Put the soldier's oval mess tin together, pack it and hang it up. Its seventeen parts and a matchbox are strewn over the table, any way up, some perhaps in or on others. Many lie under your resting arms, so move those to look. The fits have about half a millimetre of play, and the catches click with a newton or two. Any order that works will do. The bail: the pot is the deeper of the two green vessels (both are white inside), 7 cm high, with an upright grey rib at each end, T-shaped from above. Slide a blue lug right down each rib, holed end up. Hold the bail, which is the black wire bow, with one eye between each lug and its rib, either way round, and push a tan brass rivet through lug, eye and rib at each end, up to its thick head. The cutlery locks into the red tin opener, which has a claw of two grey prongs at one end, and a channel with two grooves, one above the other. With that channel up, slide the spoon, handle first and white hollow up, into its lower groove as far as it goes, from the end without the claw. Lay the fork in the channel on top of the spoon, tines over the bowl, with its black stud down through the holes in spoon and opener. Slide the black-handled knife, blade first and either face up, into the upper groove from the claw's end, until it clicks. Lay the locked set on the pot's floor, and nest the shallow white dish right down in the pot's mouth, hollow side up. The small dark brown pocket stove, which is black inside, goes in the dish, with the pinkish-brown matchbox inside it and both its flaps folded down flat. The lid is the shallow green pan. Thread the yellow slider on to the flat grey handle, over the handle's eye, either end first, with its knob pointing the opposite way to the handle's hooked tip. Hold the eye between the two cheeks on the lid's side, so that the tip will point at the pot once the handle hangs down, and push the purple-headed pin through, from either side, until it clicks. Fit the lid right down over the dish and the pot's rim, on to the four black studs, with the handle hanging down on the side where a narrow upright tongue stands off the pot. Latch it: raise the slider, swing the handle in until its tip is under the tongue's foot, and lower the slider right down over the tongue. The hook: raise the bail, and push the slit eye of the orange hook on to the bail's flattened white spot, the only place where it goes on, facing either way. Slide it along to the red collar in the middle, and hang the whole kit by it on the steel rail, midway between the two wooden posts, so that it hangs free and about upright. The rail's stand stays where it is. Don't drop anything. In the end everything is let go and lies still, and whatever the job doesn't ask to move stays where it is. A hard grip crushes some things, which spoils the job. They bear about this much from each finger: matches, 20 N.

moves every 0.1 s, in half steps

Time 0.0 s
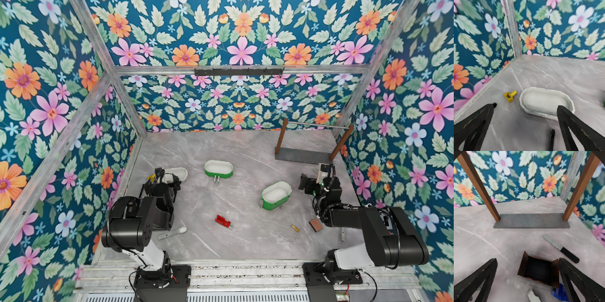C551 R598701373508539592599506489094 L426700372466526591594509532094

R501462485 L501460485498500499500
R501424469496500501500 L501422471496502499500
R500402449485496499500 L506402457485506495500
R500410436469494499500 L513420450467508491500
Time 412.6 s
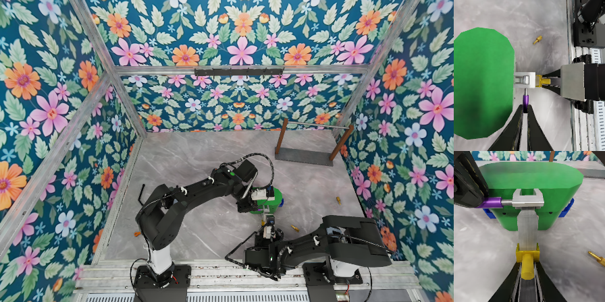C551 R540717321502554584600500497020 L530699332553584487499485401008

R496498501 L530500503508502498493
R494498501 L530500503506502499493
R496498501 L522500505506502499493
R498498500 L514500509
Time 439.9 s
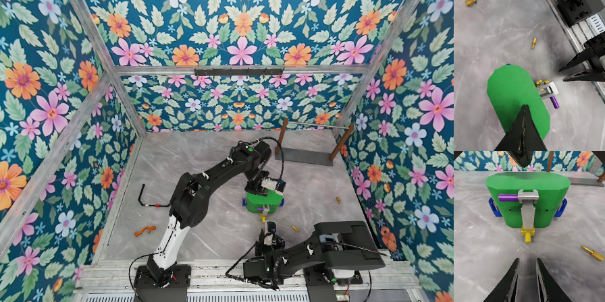C551 R540715317502547588600500498026 L540693344544587476452500412000

R519444502489490496500
R537454502479480490500
R557490499470470478500
R567528499464464467500
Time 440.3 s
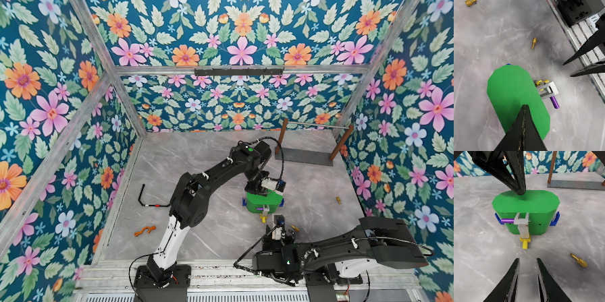C551 R543705318494551586600505504026 L540693344544587476452500412000

R556540493460460468500
R543536490459456473500
R538536487457452475500
R540536485457450475500
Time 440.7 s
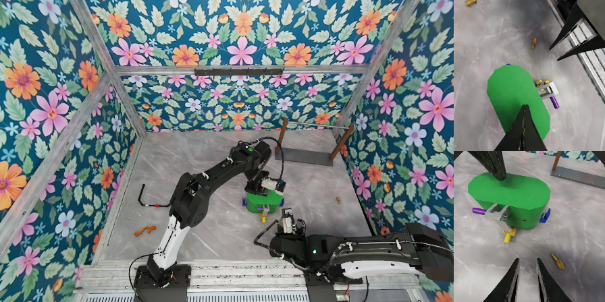C551 R555706320488566574598496519026 L540693344544587476452500412000

R541538482457446473500
R540540478455444474500
R541542474455442474500
R538542471453438476500
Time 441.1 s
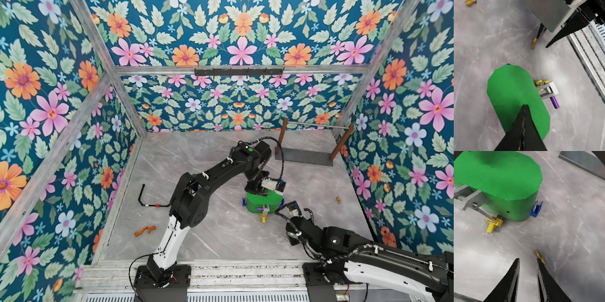C551 R565708321486579559594491534026 L540693344544587476452500412000

R534540468452436478500
R525532465455436484500
R509522469459438493500
R496508476467444501500
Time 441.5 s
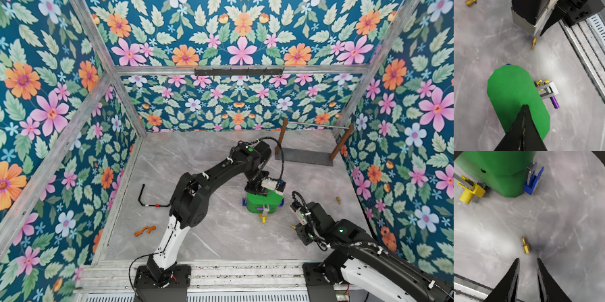C551 R575713319488591539585489551026 L540693344544587476452500412000

R484502483479454505500
R481500488483460508500
R484498493488468509500
R489498498488474509500
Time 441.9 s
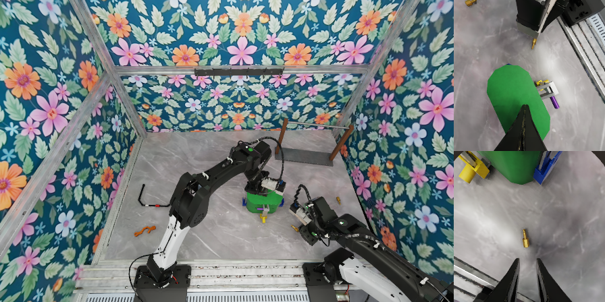C551 R577714317486595528578493563026 L540693344544587476452500412000

R492498500487474507500
R490498500487474507500
R490498500490476509500
R486496501492480510500
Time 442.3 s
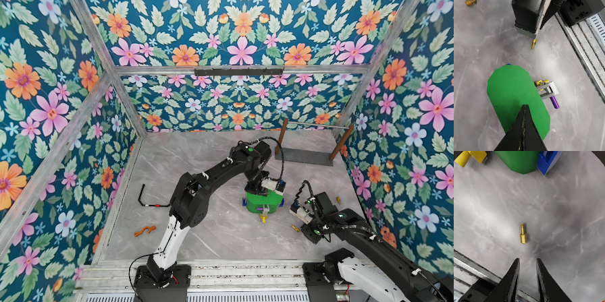C551 R579714316488597520573495568026 L540693344544587476452500412000

R482496500496484511500
R478494503499488513500
R476494504499492515500
R477494505499492515500
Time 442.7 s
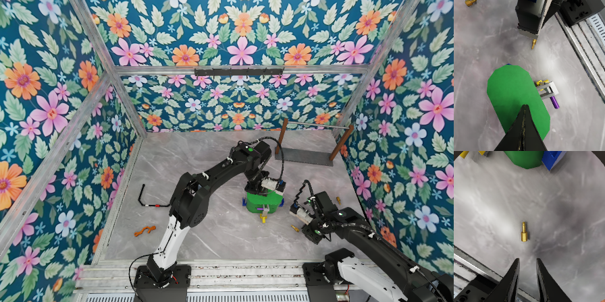C551 R580714316487597518570496571026 L540693344544587476452500412000

R477494505499494515500
R481496506501496512500
R485498506500496510500
R489498507501498506500
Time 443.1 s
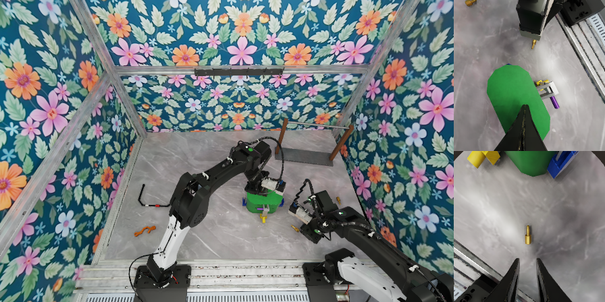C551 R578714316482597517569500572026 L540693344544587476452500412000

R495498503
R497498503
hold
hold
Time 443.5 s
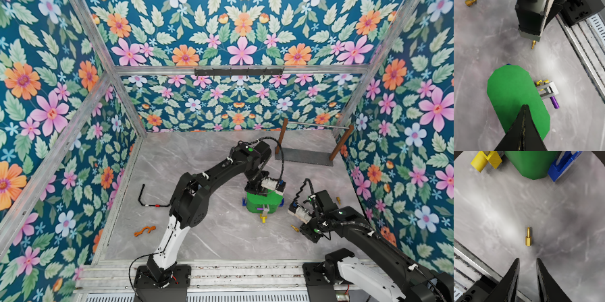C551 R577714317481597518569501573026 L540693344544587476452500412000

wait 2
R499508502
R495518505
R493526506
R493534504
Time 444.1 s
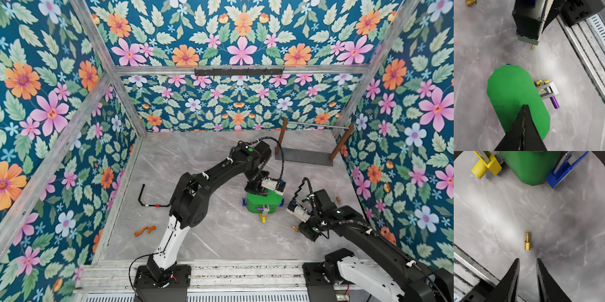C551 R575715318480596519568500573026 L540693344544587476452500412000

R498532499
R501532498
R501530498
R503534495
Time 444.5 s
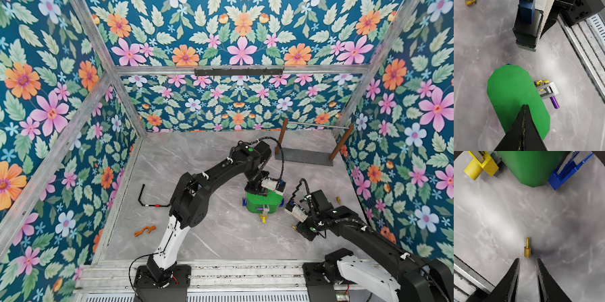C551 R574718320479596519568500573026 L540693344544587476452500412000

R504530493
R504528493
R504530493
R504534491
